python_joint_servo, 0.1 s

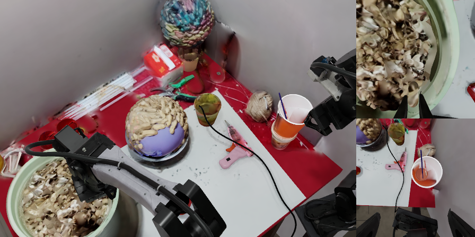R joints 23 55 83 -89 3 5, 162 -171 301, 47 15 -87, 30 -95 0, 91. L joints 29 80 63 -65 0 24, 229 358 138, 14 8 -99, 9 -99 -6, 13. Camera -227 327 1138, 49 -19 -85, -36 -93 0
right.servo_j([0.396, 0.953, 1.445, -1.558, 0.054, 0.084])
right.gripper.move(0.091)
left.servo_j([0.503, 1.389, 1.098, -1.126, 0.007, 0.419])
left.gripper.move(0.013)

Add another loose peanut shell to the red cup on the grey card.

right.gripper.move(0.092)
left.servo_j([0.410, 1.238, 1.057, -1.177, 0.024, 0.213])
left.gripper.move(0.010)
